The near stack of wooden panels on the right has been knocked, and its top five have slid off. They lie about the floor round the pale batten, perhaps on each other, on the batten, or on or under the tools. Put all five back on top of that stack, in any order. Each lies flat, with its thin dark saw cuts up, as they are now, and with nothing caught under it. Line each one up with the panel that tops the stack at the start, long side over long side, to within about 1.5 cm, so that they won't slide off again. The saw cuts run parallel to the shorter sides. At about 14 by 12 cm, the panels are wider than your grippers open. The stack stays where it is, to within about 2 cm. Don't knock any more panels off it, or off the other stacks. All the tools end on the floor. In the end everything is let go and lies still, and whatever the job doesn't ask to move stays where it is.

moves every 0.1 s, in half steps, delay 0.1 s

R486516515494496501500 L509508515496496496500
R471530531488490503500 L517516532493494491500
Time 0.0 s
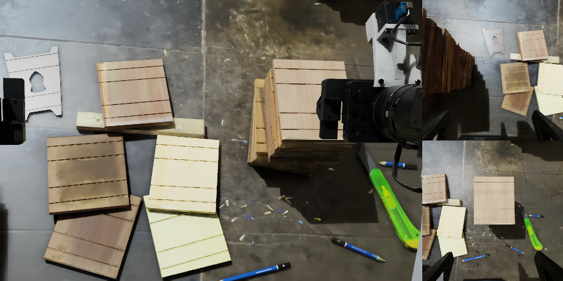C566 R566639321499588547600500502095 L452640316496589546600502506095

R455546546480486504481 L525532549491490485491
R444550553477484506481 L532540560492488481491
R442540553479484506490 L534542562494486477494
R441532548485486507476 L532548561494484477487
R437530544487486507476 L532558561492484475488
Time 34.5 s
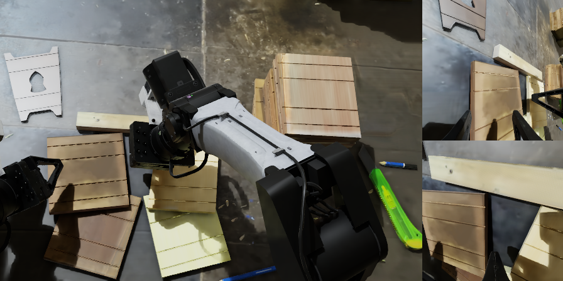C566 R499709327460592501591540510000 L464705322545563563575435512049

hold
hold
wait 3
R498504500 L498502500
R494506499 L498502502
R494518499 L498516502
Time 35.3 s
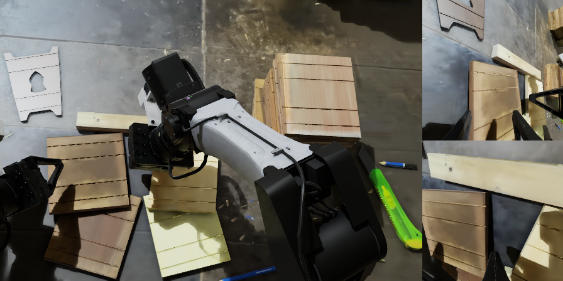C566 R499709327459591501591540510000 L464705322545563563574434512049

R496526500 L500526500
R500524500 L500530500
R500522504 L500528500
R497516506 L501518506
R495514508 L501516506
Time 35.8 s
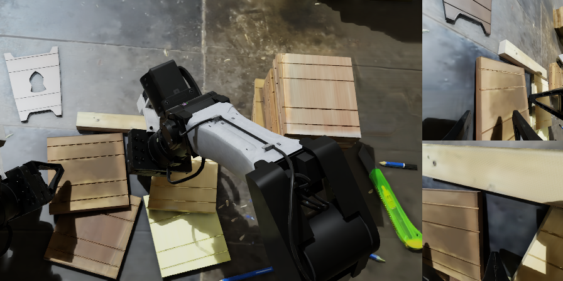C566 R499714326460592500591540510000 L464709322545564562574434512049

R497510506 L502512504
R494508503 L504512504
R490506501 L506512503
R488506501 L506512503
R488506501 L506508501
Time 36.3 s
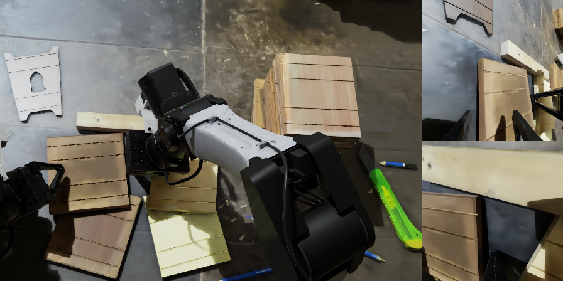C566 R498716326459591501591540510000 L464711322546563563574434511049

R492504501 L506506503
R496502504 L504506500
R498502504 L502508500
R500502504 L500508500
R500502504 L500510498
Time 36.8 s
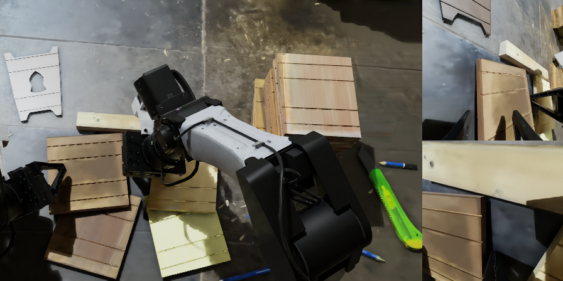C566 R496716326459591501591541510000 L465711323546562564574434510049

R500502504 L500508498
R500502504 L500506500
hold
hold
hold
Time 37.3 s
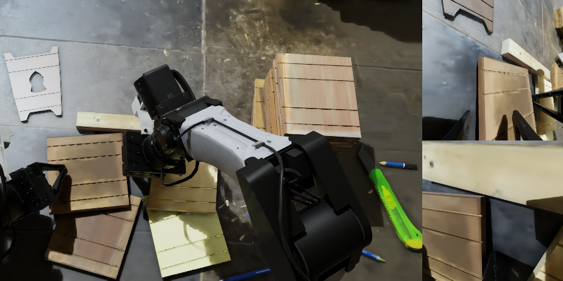C566 R496716326459591501591541510000 L465712322545563563574434512049

hold
R496504502 L502500500
R492504499 L504500500
R496508498 L508500501
R501514494498500496500 L510500501
R505514492 L514500501
